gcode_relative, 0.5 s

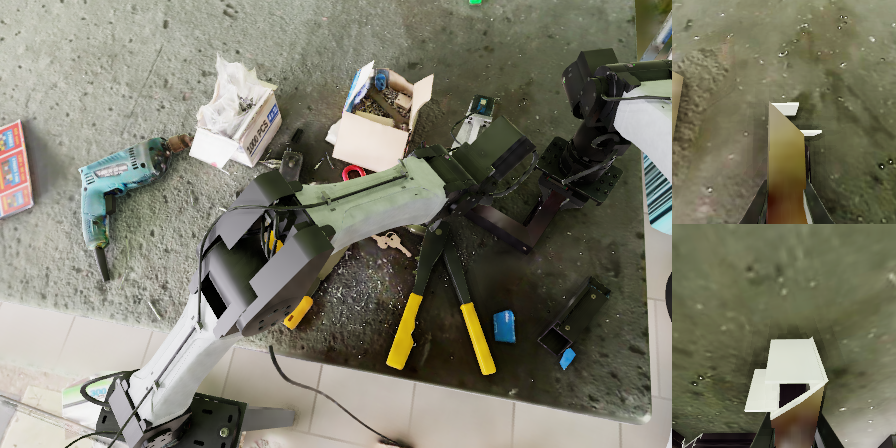R 423 -202 27, -9 3 -100, -47 -88 2, 23. L 459 -58 27, 62 -9 -78, -15 -99 0, 23. Camera 63 10 723, 35 16 -92, 19 -98 -10

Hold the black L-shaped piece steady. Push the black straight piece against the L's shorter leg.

T1 G91 G1 X0.1 Y0.6 Z-5.6 A0.3 B0.1 C0.0 S0.0
T2 G91 G1 X-0.2 Y-8.0 Z6.0 A-0.5 B-1.4 C-3.1 S0.0
